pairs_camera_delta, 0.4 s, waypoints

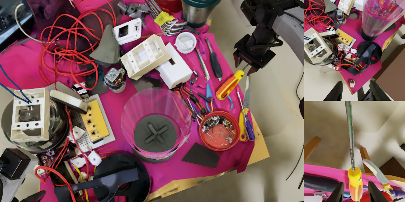R 286 -102 893, -8 49 87, 70 65 -31, 40. L -215 154 506, 31 -18 93, 84 51 -18, 44. Camera 863, 0 -31 -95

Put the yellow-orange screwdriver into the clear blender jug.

R: position x=-3 y=+8 z=+22 rotation rx=-1.6 ry=-2.5 rz=+0.1 grip=-1 | L: grip=+1
